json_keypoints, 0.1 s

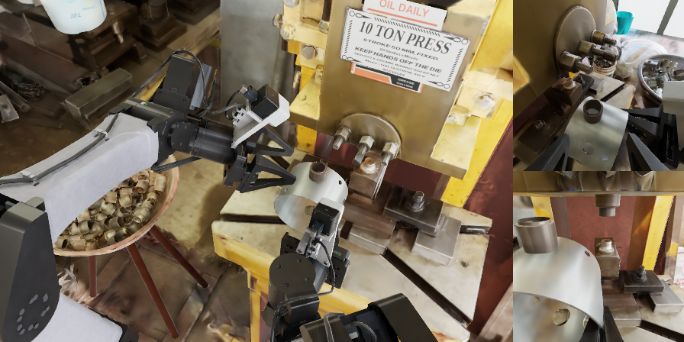R 331 -27 165, 100 -3 -3, -3 -100 0, 4. L 336 64 254, 39 -84 -37, -90 -43 3, 57. Camera -87 -100 757, 59 30 -76, 45 -89 0
{"right": {"points": [210.9, -22.7, 168.5, 331.2, -14.8, 164.6, 330.4, -38.3, 164.6]}, "left": {"points": [289.1, 165.1, 298.6, 301.3, 47.3, 255.6, 370.6, 80.5, 253.2]}}

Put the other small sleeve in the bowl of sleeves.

{"right": {"points": [210.2, -20.7, 157.0, 330.3, -17.0, 148.8, 329.2, -37.0, 149.1]}, "left": {"points": [291.5, 166.5, 290.0, 308.3, 49.9, 245.0, 376.8, 86.2, 243.2]}}
